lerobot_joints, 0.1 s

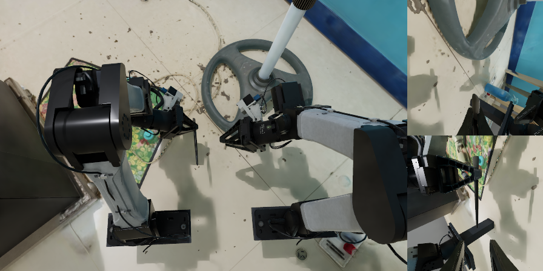R joints 6 94 33 -22 -56 15, 215 -23 212, -2 83 -56, -10 -56 -82, 31. L joints 4 121 49 -25 55 0, 278 66 147, -1 -82 -57, 14 -57 81, 7. Camera 52 53 846, 27 -2 -96, -4 -100 1
{"right_j1.pos": 5.8, "right_j2.pos": 94.5, "right_j3.pos": 33.1, "right_j4.pos": -22.0, "right_j5.pos": -55.8, "right_j6.pos": 14.6, "right_grip.pos": 34, "left_j1.pos": 3.6, "left_j2.pos": 120.5, "left_j3.pos": 49.0, "left_j4.pos": -25.1, "left_j5.pos": 54.9, "left_j6.pos": 0.0, "left_grip.pos": 7}

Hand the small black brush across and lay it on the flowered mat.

{"right_j1.pos": -2.9, "right_j2.pos": 91.0, "right_j3.pos": 36.1, "right_j4.pos": -38.4, "right_j5.pos": -57.2, "right_j6.pos": -3.8, "right_grip.pos": 35, "left_j1.pos": 6.6, "left_j2.pos": 115.3, "left_j3.pos": 44.7, "left_j4.pos": -20.9, "left_j5.pos": 48.4, "left_j6.pos": -7.4, "left_grip.pos": 0}
